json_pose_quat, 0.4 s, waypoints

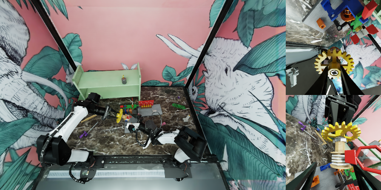R 241 36 173, 51 86 -8, 68 -34 65, 85. L 254 119 224, 2 -86 -51, 85 -25 46, 28. Camera -106 -46 891, 63 -2 -77, -1 -100 2
{"right": {"position": [0.241, 0.036, 0.173], "rotation": [0.112, -0.471, -0.562, -0.671], "gripper": 0.085}, "left": {"position": [0.254, 0.119, 0.224], "rotation": [0.435, 0.756, 0.429, -0.235], "gripper": 0.028}}

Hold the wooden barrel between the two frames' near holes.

{"right": {"position": [0.251, 0.054, 0.189], "rotation": [0.112, -0.459, -0.549, -0.689]}, "left": {"gripper": 0.000}}
